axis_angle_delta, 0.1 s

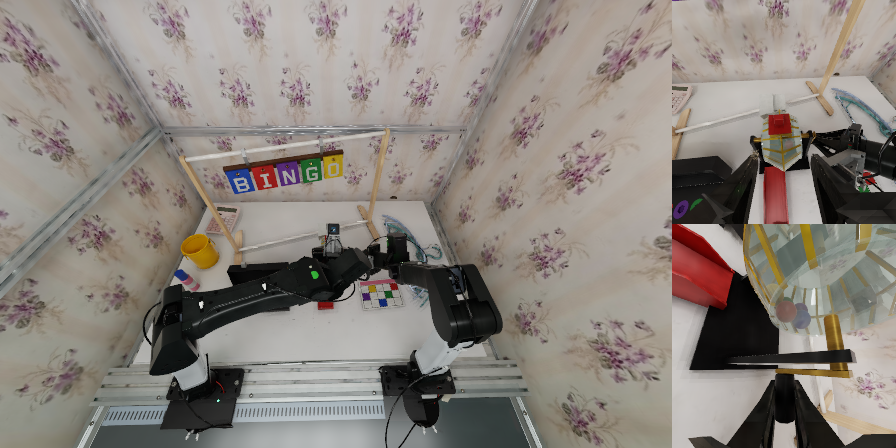R 382 -148 81, 49 72 -50, 68 5 73, 18. L 308 -59 237, 87 -1 -49, -2 -100 -3, 55. Camera -56 -60 791, 64 -2 -77, -2 -100 1

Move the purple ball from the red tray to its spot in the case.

right gripper: 1.3
left position: -3.4 0.6 -1.9; rotation: -0.13 0.96 0.26 5.0; gripper: 4.8
